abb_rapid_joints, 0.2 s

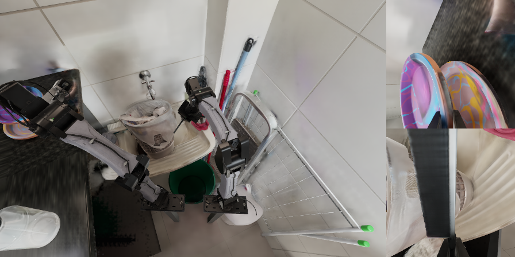R joints 24 104 104 -70 -16 52, 355 62 226, 19 40 -90, -39 -81 -44, 6. L joints 68 96 139 -70 15 78, 194 507 490, 56 69 -46, -2 -54 -84, 12. Camera -150 3 939, 53 1 -85, 3 -100 0
T_ROB_R: MoveAbsJ [24.0,103.5,104.1,-69.7,-16.1,52.4], vmax, fine, tool0;
T_ROB_R: g_MoveTo 6.2;
T_ROB_L: MoveAbsJ [67.5,96.1,138.9,-70.1,14.6,78.5], vmax, fine, tool0;
T_ROB_L: g_MoveTo 11.8;

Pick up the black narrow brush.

T_ROB_R: MoveAbsJ [25.0,106.1,110.4,-68.9,-20.5,47.5], vmax, fine, tool0;
T_ROB_R: g_MoveTo 0.0;
T_ROB_L: MoveAbsJ [70.0,93.3,138.3,-75.0,19.0,80.8], vmax, fine, tool0;
T_ROB_L: g_MoveTo 0.0;
